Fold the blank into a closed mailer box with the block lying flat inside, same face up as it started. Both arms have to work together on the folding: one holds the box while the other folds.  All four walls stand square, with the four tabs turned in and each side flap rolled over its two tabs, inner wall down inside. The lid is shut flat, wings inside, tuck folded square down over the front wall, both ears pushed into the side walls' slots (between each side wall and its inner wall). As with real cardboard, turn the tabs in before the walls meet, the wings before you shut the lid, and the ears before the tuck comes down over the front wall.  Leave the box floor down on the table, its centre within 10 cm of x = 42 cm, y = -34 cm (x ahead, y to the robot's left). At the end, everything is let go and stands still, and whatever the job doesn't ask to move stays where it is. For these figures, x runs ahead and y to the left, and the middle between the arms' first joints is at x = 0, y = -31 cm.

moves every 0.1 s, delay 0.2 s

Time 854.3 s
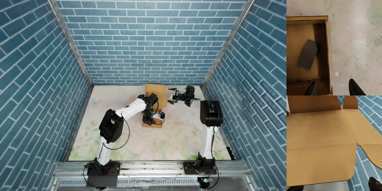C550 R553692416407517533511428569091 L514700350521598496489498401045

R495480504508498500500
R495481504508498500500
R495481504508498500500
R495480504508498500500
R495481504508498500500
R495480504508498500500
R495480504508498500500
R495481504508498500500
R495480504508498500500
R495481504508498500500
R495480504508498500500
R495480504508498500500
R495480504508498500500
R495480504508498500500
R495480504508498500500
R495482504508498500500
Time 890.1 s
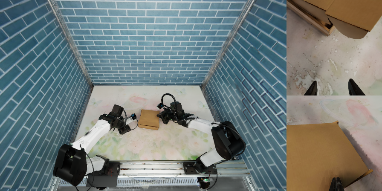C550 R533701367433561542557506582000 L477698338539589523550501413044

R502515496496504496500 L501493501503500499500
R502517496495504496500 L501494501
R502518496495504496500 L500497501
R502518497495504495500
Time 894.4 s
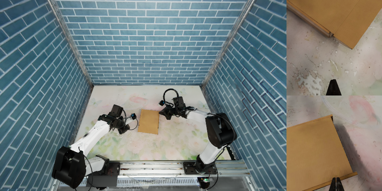C550 R537705379422559523534509594000 L477696338540588525549503413000

R503491506504468515500 L528501496499483501500
R504494504503469515500 L538502495498476501500
R505495501502470515500 L536503498498469502500
R501504497500476513500 L532504502498463503500
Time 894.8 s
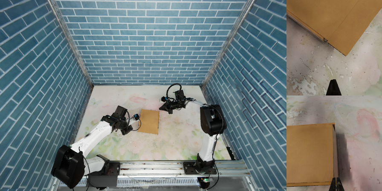C550 R538704387414551505510506599000 L486696335538589526553502415000

R497512493498482512500 L532502505499461503500
R492522490496489509500 L533497508500460501500
R489528494496493507500 L533496508501460501500
R485524498498496506500 L531497507501460501500
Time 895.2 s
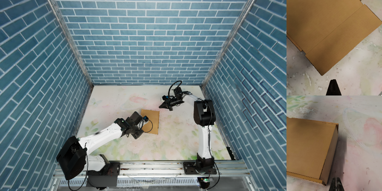C550 R537709390411545490490503599000 L500699331526592530572501431000

R480518501500498506500 L527499504501463502500
R482508502501498506500 L513500504501470503500
R483504500499499506500 L507500503501473504500
R487506499497500505500 L504500502501476504500
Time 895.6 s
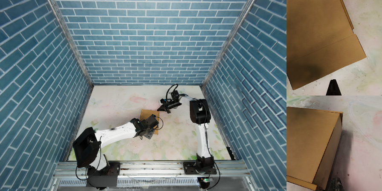C550 R532717391411544487487502599000 L515698332517592535589501454000

R488507498496500505500 L507501501501479504500
R488507496496500505500 L504502500501482505500
R491506494495500505500 L498502501502486505500
R493505493495500504500 L495503502502488505500
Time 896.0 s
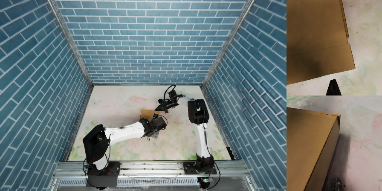C550 R529719392411544488487500599000 L521699332511593536596500471000

R493504492495500504500 L493505502502491505500
R493504491495499504500 L495507502502492505500
R493504490495499504500 L495508502503493505500
R493502491496499504500 L496508502503493505500
